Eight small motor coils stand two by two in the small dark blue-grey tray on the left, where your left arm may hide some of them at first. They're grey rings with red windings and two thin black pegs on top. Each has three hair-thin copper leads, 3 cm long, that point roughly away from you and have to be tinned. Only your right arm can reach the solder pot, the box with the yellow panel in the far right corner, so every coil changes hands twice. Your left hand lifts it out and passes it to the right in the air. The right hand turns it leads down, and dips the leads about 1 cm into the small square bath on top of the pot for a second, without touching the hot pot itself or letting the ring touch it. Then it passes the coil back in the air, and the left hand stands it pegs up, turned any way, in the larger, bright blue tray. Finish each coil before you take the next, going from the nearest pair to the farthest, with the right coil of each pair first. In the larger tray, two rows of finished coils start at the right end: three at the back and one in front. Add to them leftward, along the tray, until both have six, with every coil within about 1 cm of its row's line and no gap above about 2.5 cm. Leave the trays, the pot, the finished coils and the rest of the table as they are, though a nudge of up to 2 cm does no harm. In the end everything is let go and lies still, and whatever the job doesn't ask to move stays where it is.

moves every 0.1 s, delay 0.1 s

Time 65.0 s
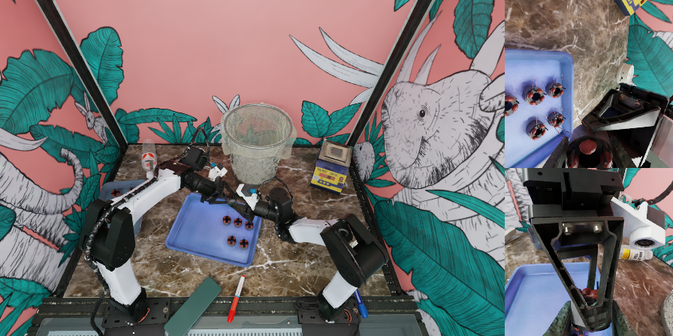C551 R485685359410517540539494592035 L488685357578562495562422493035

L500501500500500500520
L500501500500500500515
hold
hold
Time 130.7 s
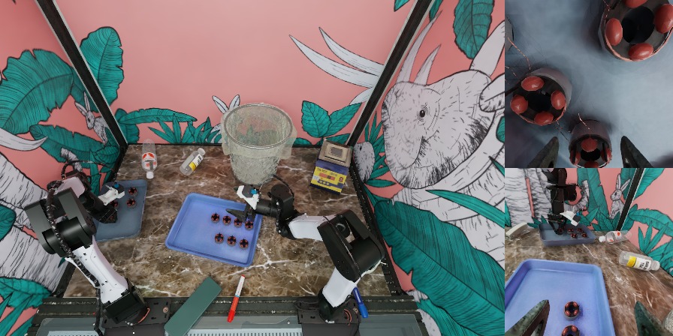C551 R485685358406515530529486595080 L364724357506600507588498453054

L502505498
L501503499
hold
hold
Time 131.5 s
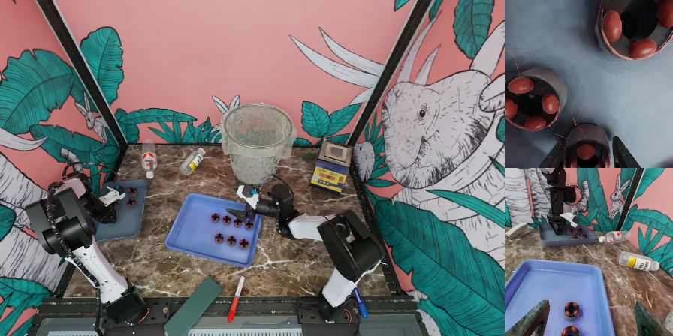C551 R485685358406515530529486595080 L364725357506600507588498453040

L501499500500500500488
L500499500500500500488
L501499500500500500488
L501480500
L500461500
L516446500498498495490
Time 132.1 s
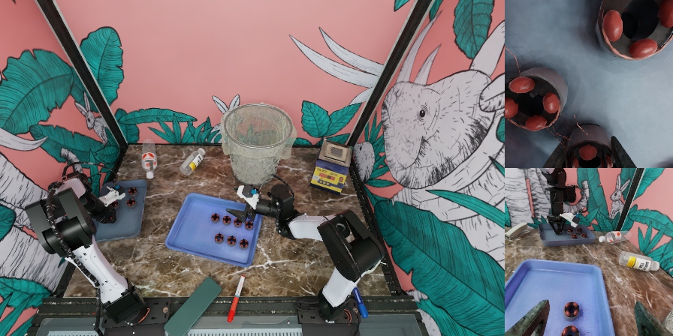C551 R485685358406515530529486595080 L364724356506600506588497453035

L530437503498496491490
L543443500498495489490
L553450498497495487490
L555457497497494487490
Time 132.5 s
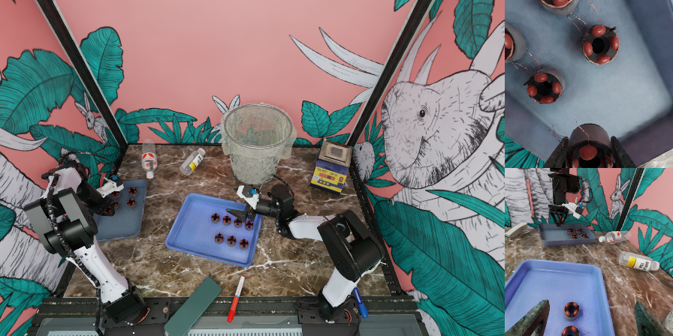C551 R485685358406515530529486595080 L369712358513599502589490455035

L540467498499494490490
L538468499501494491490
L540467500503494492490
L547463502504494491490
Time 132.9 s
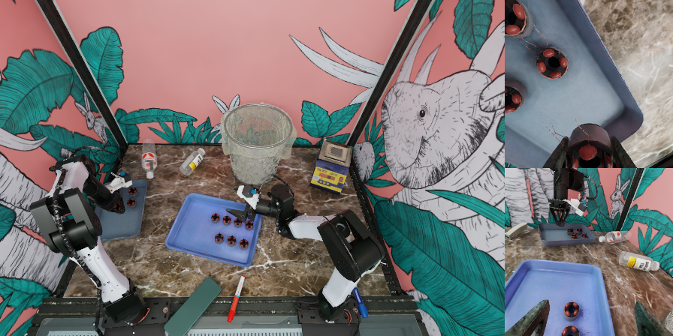C551 R485685358406515530529486595080 L381706357522597498589479459035

L539468502504495493490
L540470500504495491490
L542473499504494490490
L549471499504494489490
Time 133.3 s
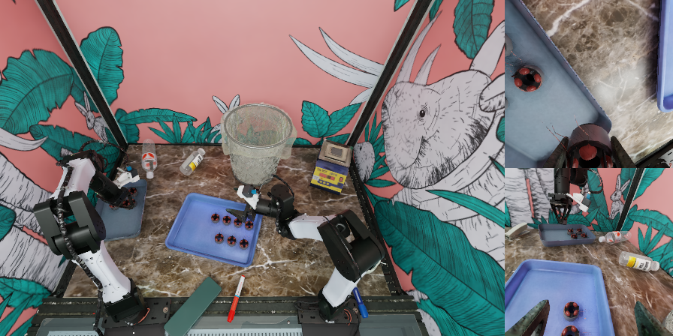C551 R485685358406515531529486595080 L391700358528596500589475461035

L541475499504495491490
L542474499503495490490
L543475499502494489490
L549475498502494487490
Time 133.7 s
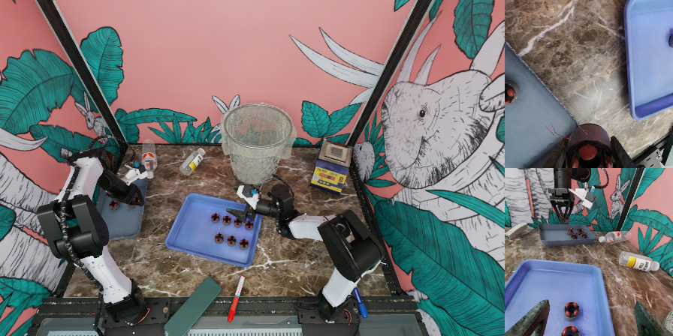C551 R485685358406515531529486595080 L402696359534594503588469463035

L542477497502496489490
L542476497502496488490
L543475498501495487490
L550474498500495486490
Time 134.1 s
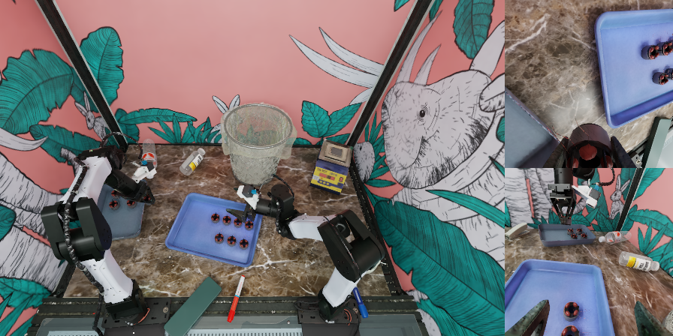C551 R485685358406515531529486595080 L412693359541591503586463465035

L542476497500496488490
L542475496499495487490
L544475497498495486490
L550473497497494485490
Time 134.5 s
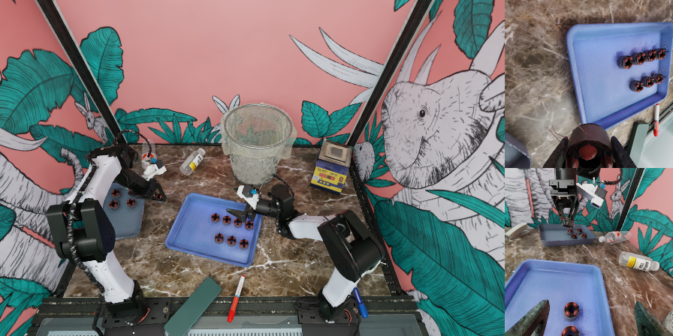C551 R485685358406515531529486595080 L424690360549587502583454469035

L542474497499496487490
L542473498497495487490
L543472500496494486490
L550470501495494485490
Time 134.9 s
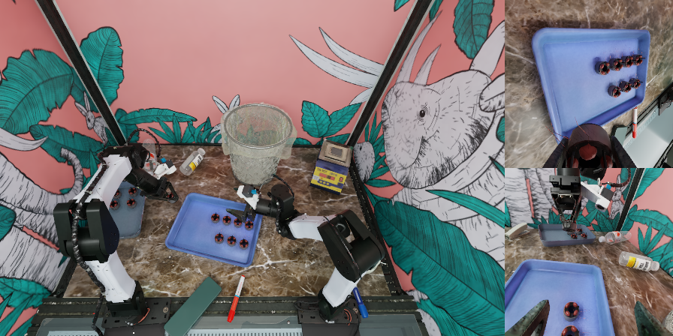C551 R485685358406515531529486595080 L436688359557582498579445475035

L542473501497496486490
L542476501496495486490
L543478502494494486490
L549478503493494485490
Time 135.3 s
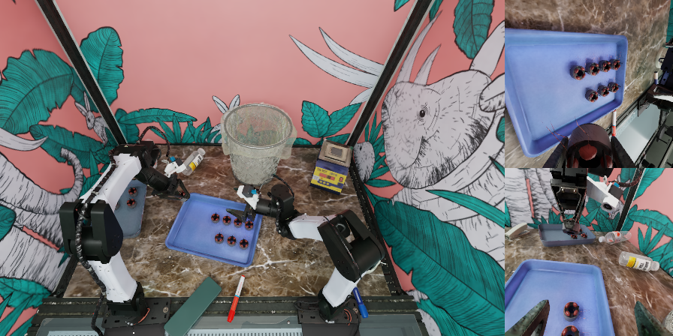C551 R485685358406515531529486595080 L447684358564577495575437482035

L556478503495495484490
L556479504496494483490
L556479504497494483490
L541482503498495486490
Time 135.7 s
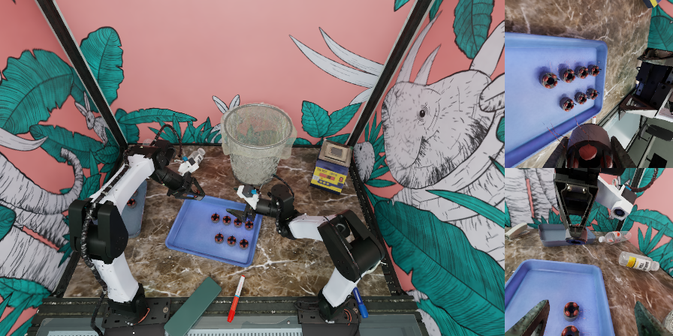C551 R485685358406515531529486595080 L461682358571570492570429489035

L541485501500496488490
L541487501501497490490
L544489499502498491490
L541485499504499492490
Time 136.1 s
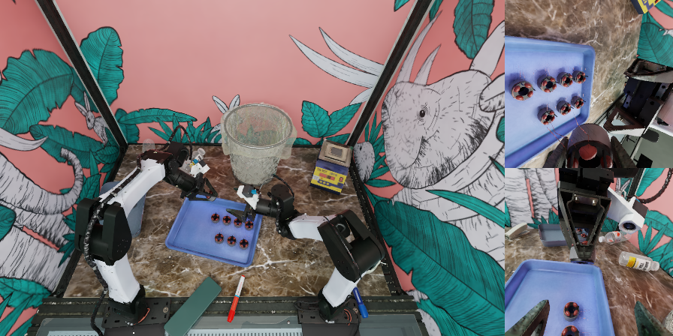C551 R485685358406515531529486595080 L472683358574567492566425495035

L532487501504499492490
L525490502504498493490
L521492501504499494490
L519493500505499495490
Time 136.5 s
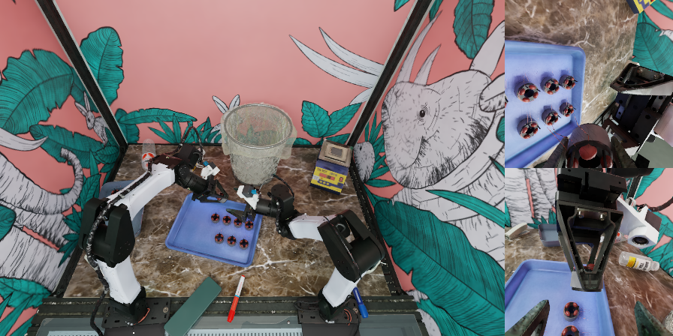C551 R485685358406515531529486595080 L481685358576565492565424496035

L517491500505500495490
L515491501505500495490
L514490502506500495490
L514492501506500496490
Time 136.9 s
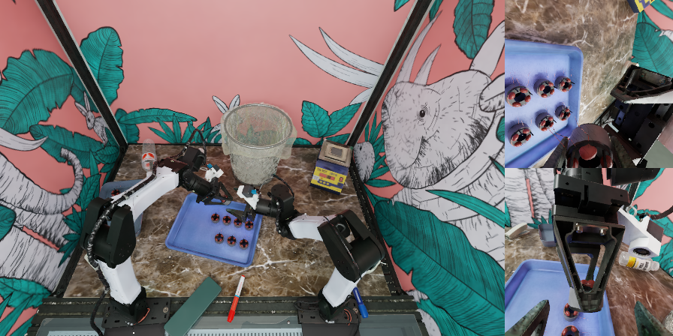C551 R485685358406515531529486595080 L484687357576564492564423497035

L514493500505500496490
L512491501505500496490
L509488502506500496490
L507488503506500496490
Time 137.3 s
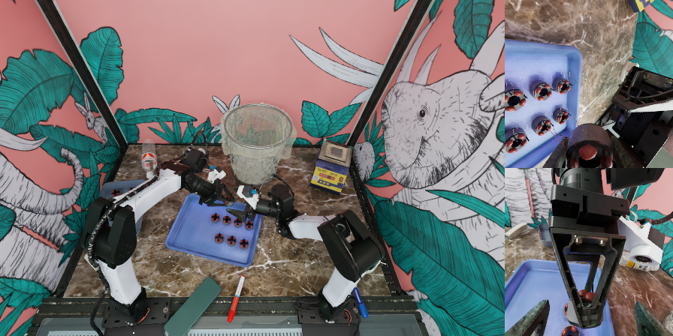C551 R485685358406515531529486595080 L486688357577564493564423497035

L506488502505500496490
L506487502505501497490
L506487501505501497490
L506487501505501497490
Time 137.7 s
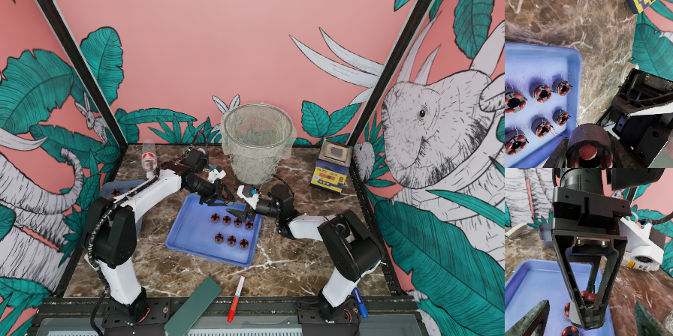C551 R485685358406515531529486595080 L486688357577564493563423496035

L505488501504501497490
L502489501504500497490
L501491501503500498490
L500494500
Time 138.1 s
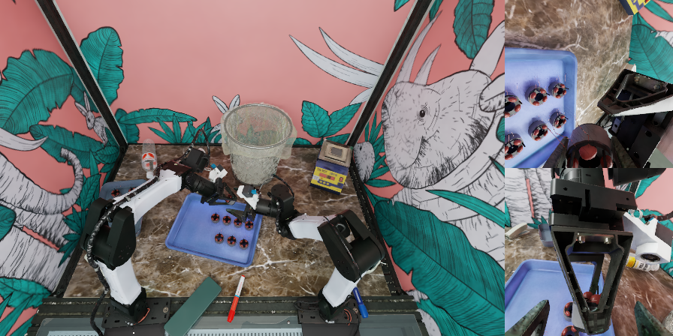C551 R485685358406515531529486595080 L488686357578562495562422493035

hold
hold
L500502499
L500502499
L500502499
L500502499
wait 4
R500501500500500500460
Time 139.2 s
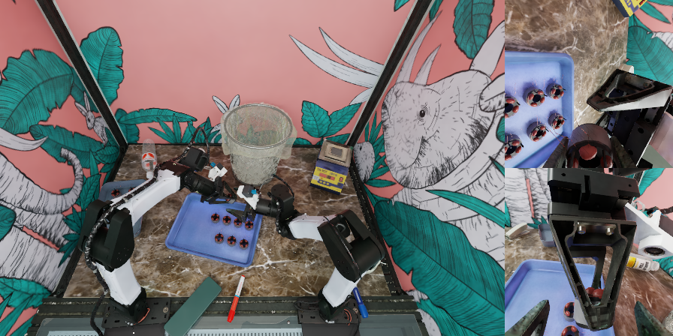C551 R485685358406515531529486595080 L488685358579562496561422492035

R500501500500500500460
R500501500500500500461
R500501500500500500481
R500501499500499500488
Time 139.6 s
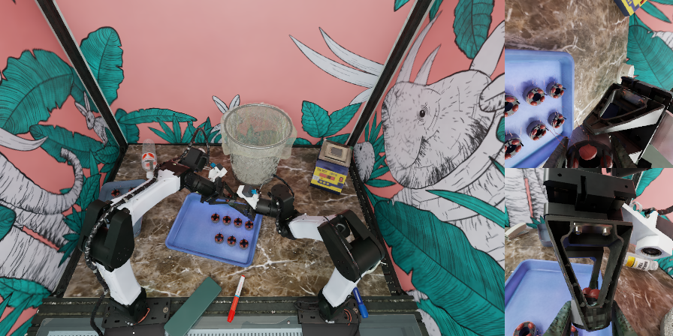C551 R485685359406515531529486595035 L488685357578562496561421493035

R500500499500499500488
R500500499500499500488
L500500501500500500520
L500500501500500500520
L500501501500500500515
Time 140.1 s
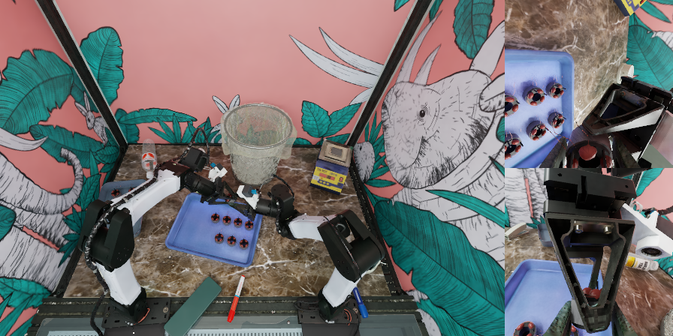C551 R485685359406515531529486595035 L488685357579562496561421493046

hold
hold
hold
R507506499 L500501501500500500516
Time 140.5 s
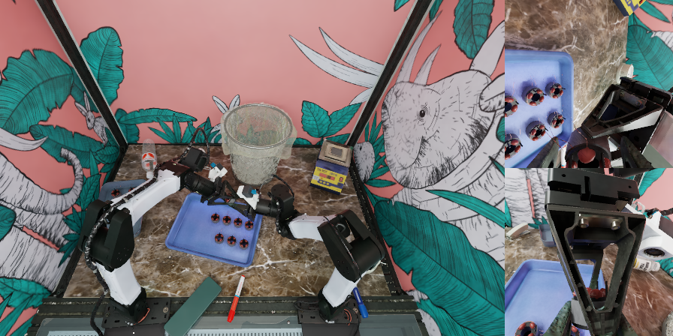C551 R485685358406515530528486595035 L488685357579561496561421492054

R514512498 L500501501500500500516
R523519496 L500501501500500500509
R529524494
R535518496498506504490
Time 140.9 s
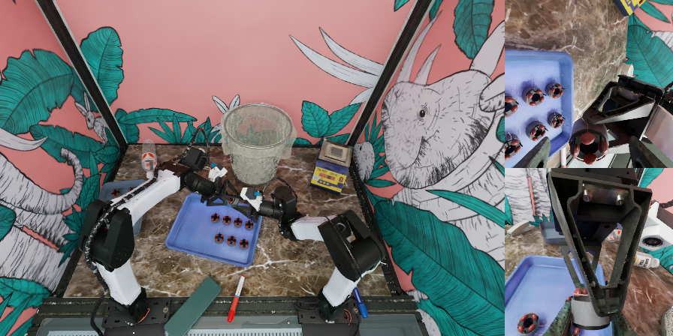C551 R487687358406515530528486595035 L488685357579561496561421492070

R540511497496511508490
R533505499495511509490
R535496504495513511490
R537488508495515512490
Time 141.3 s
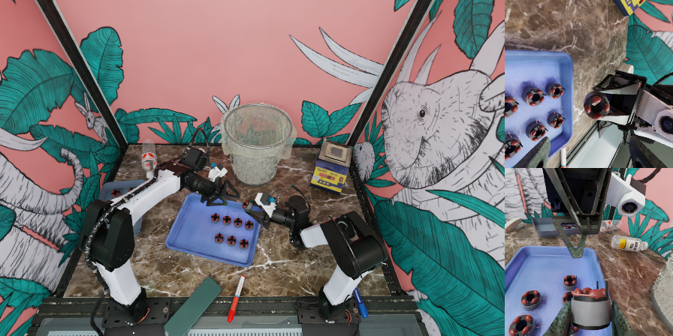C551 R500693357409513538537492592035 L488685357579561496561421492070

R534489507495514511490
R537487509494516511490
R539484511494517512490
R534486510494516511490
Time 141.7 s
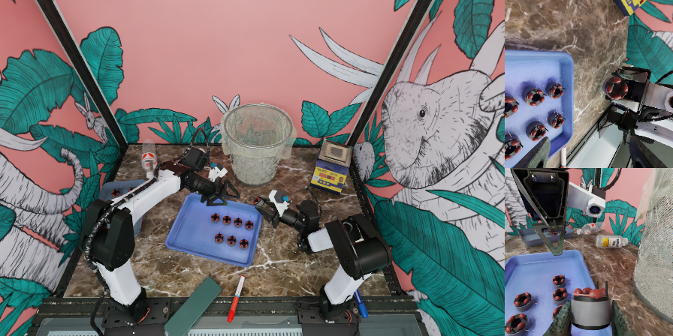C551 R511691359414508550550501587035 L488685357579562496561421493070

R537487513493517512490
R539487514492518513490
R535490511492516511490
R538489514492517512490
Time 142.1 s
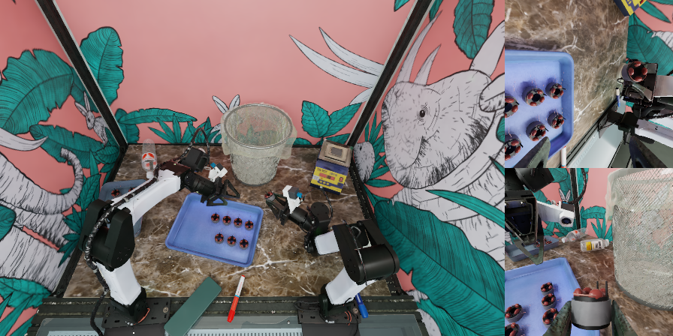C551 R522687363422503562562511578035 L488685357579562496561421493070

R539488515491518512490
R534493513491516511490
R538494516490517511490
R539496518488518512490
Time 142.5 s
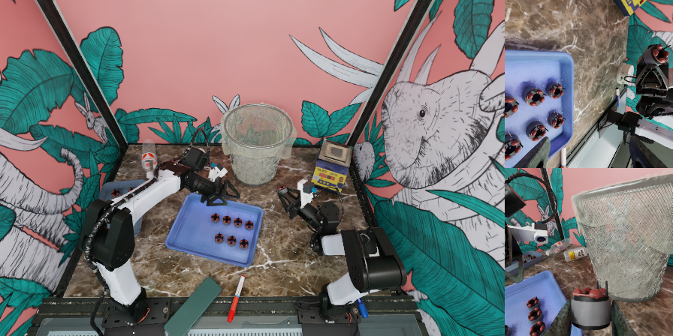C551 R531682368431499572570520568035 L488685357579562496561421493070

R535499517489516511490
R537494521490518512490
R538492524490519513490
R535491522491517511490
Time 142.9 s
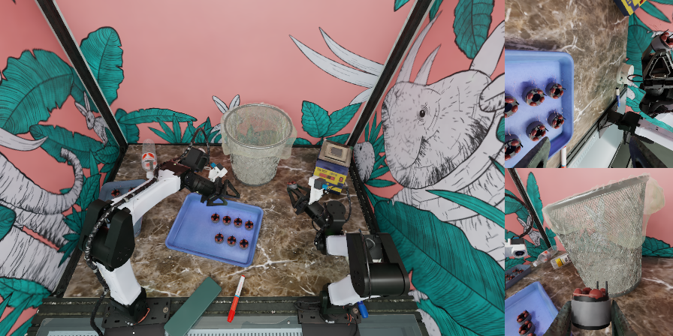C551 R541681372443500582577533554035 L488685357579561496561421492070

R538490523491518512490
R540491525491519512490
R535494522491517511490
R537493524491519512490
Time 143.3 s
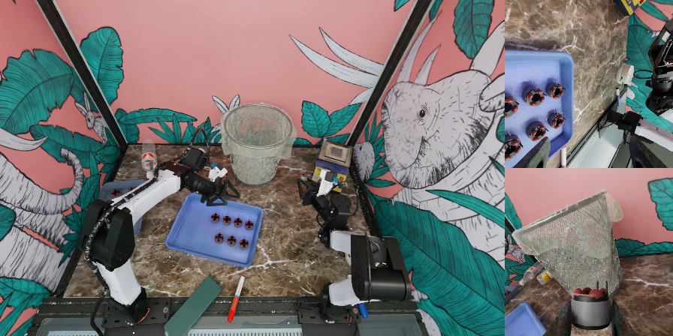C551 R551677379456502590581544539035 L488685357579561496561421492070

R539494526490519512490
R536493523492518511490
R538493525492519511490
R539498527490520512490
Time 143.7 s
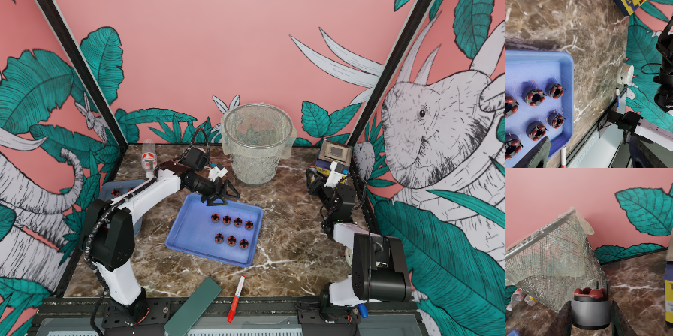C551 R560674386469505595581553523035 L488685357579561496561421492070

R535500525491518511490
R538503528490519512490
R539507529489520513490
R535508526490518511490
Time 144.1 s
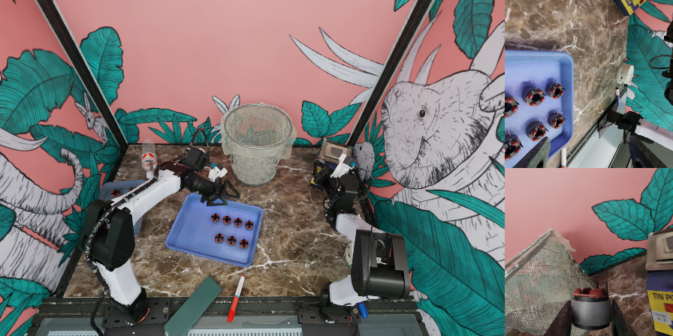C551 R569671394483509598578562508035 L488685357579561496561421492070

R536506527490520511490
R537507529490521512490
R534506526491519511490
R535508528491519511490
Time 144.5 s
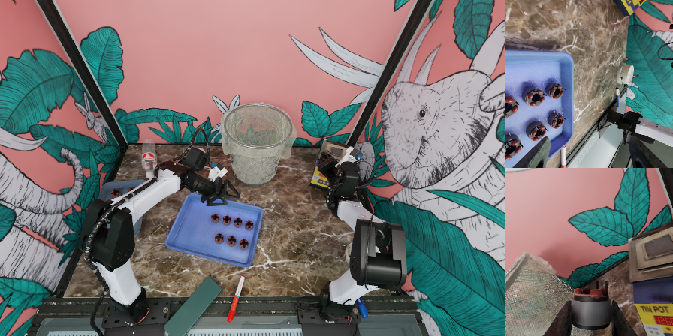C551 R577671404497516599572569491035 L488685357579561496561421492070

R536511529490521512490
R533511526491519510490
R533512527490520511490
R533515528490521511490
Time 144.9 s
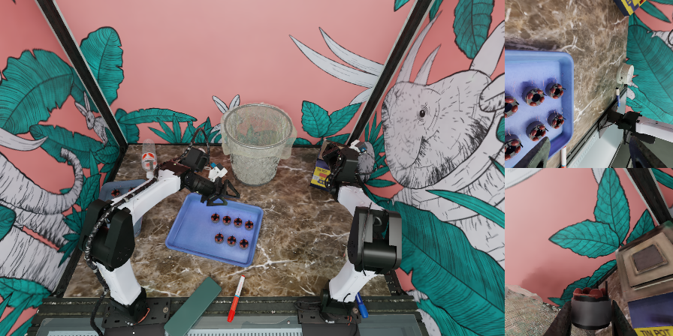C551 R584671413510524597562574475035 L488685357579561496561421492070

R530514526491519510490
R529518527490520510490
R529523527489521511490
R526521524491519510490
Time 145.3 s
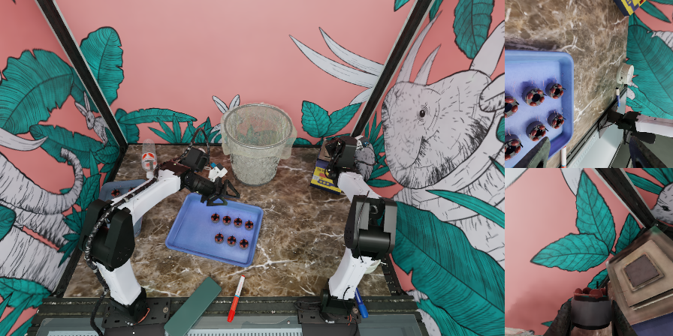C551 R591672423522532592550577461035 L488685357579561496561421492070

R524527522490519510490
R521532518489519510490
R520531520490519509490
R514526510492515506490
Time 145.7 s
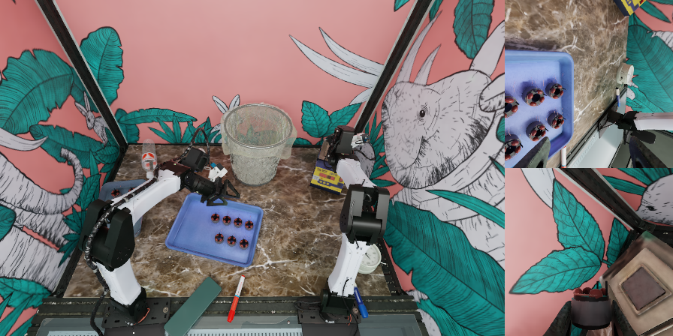C551 R596676431531540586538578450035 L488685357579561496561421492070

R508527501494510503490
R505526496496507501490
R504525498497505500490
R504528498497505500490
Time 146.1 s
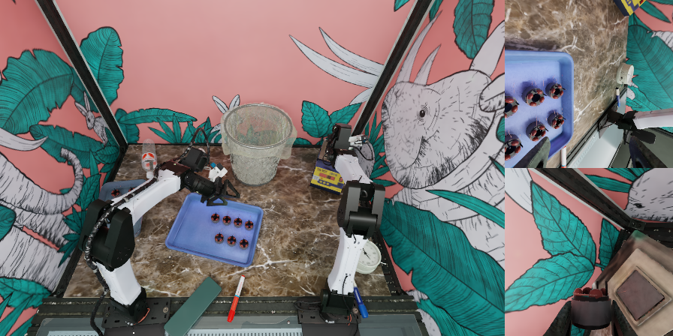C551 R599681434536546581529577444035 L488685357579561496561421492070

R503528499498504500490
R503526499499504499490
R503523500499504499490
R504521501500504499490
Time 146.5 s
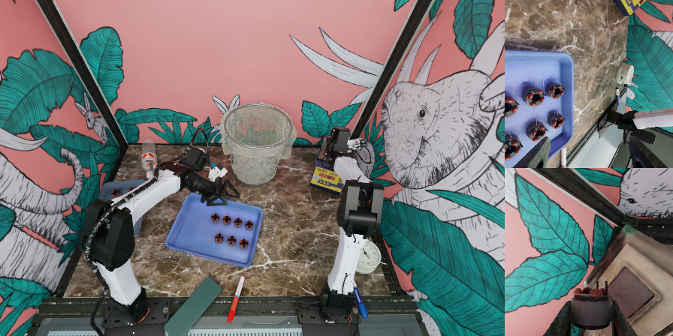C551 R599686434536548580528576442035 L488685357579561496561421492070

R503520501500504499490
R503519500500504499490
R503517500499504499490
R503514500499504498490
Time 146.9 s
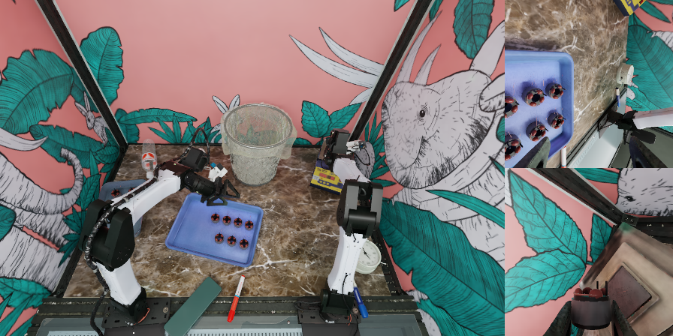C551 R599688434536548580528576442035 L488685357579561496561421492070

R503513500499504498490
R503512500499504498490
R503512500499504499490
R503512499499503499490
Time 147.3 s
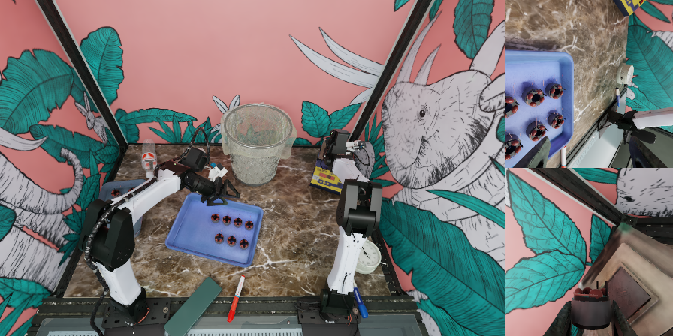C551 R599689434537547580528576442035 L488685357579561496561421492070

R502509498
R502503499
hold
R500498501
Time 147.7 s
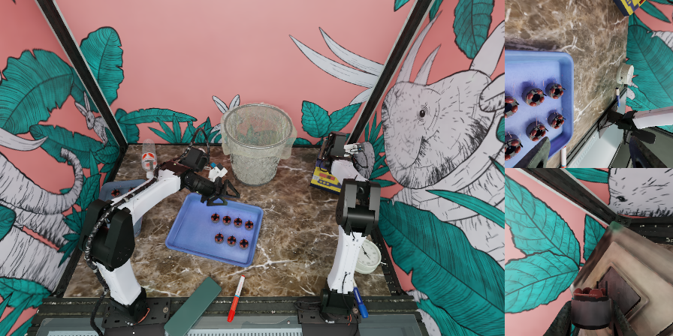C551 R600692433539548578527575440035 L488685357579561496561421492070

hold
hold
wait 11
R500481500
R500463500
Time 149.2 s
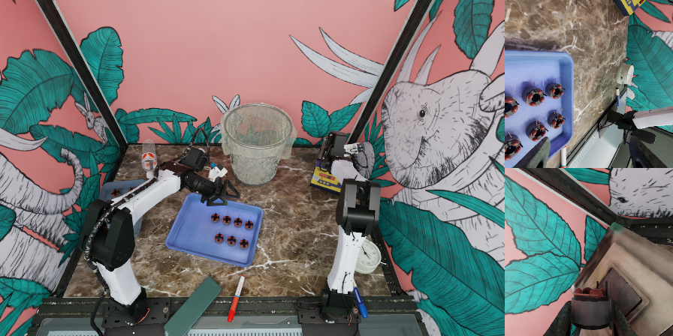C551 R600692434539548578527576440035 L488685357579561496561421492070

R493453486503493496490
R487450471506486492490
R480459457507482489490
R479456458511480487490
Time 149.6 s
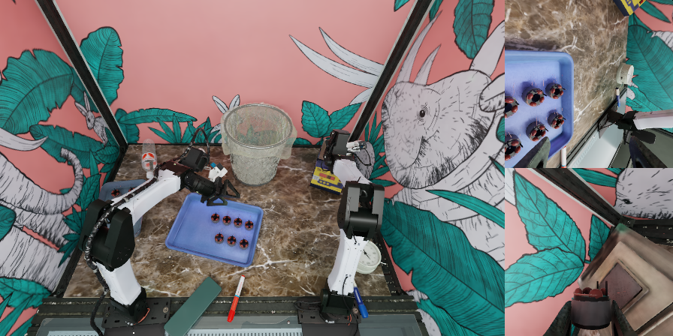C551 R597686429535548580532574441035 L488685357579561496561421492070

R482455470513482488490
R480459472514482488490
R477464471514482487490
R479469471513483488490
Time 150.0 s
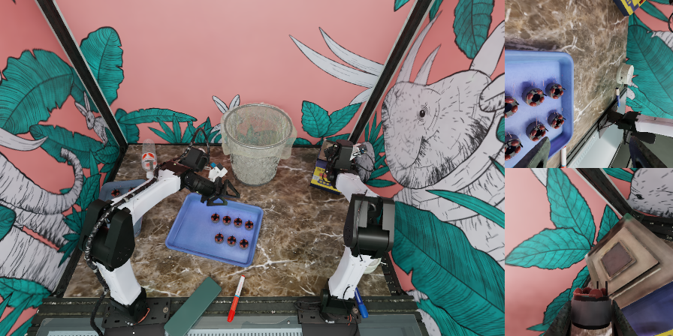C551 R590681417524541588548574453035 L488685357579561496561421492070

R477469470513483488490
R475468470515482487490
R476471471514483488490
R474473471514483488490
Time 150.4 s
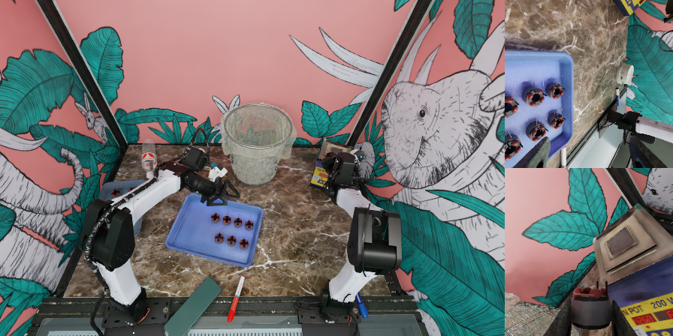C551 R584680407513534593560572465035 L488685357579561496561421492070

R471475471514481488490
R472478472513483488490
R468480472514482488490
R465481471515481487490
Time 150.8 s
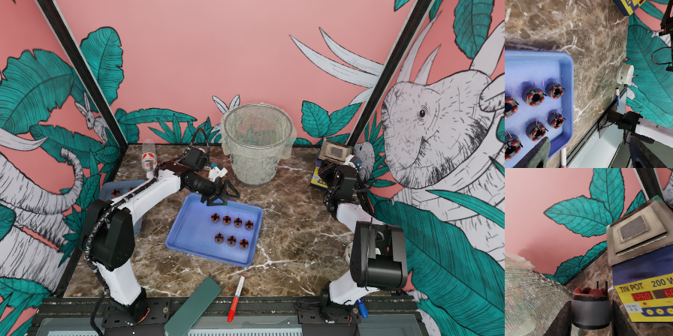C551 R577679398501527596570569480035 L488685357579561496561421492070

R467483473514482488490
R465483473514481488490
R463483472515481488490
R465485473514482489490
